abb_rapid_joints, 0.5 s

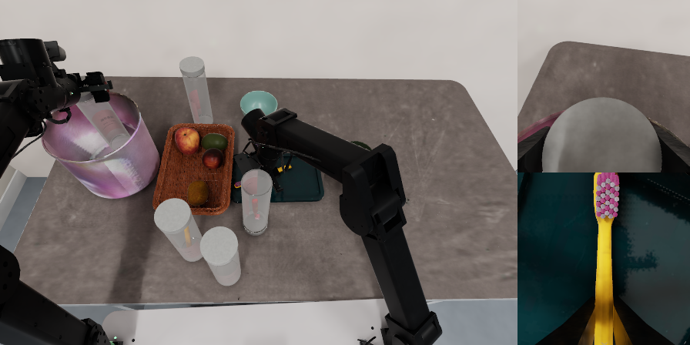R joints 33 137 114 -58 -3 -80, 423 -34 16, 9 12 -99, 92 37 13, 10. L joints 7 101 92 -24 -1 -1, 522 375 259, 81 12 -58, 15 -99 0, 65. Camera 12 8 700, 53 -4 -85, -5 -100 2
T_ROB_R: MoveAbsJ [32.6,137.3,114.2,-57.9,-2.8,-80.0], vmax, fine, tool0;
T_ROB_R: g_MoveTo 10.2;
T_ROB_L: MoveAbsJ [7.2,101.3,92.1,-24.3,-0.6,-0.6], vmax, fine, tool0;
T_ROB_L: g_MoveTo 65.4;

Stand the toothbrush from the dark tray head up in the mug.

T_ROB_R: MoveAbsJ [32.6,137.3,114.1,-57.8,-2.8,-80.0], vmax, fine, tool0;
T_ROB_R: g_MoveTo 0.0;
T_ROB_L: MoveAbsJ [7.2,109.2,97.1,-25.6,-2.1,-1.3], vmax, fine, tool0;
T_ROB_L: g_MoveTo 30.3;
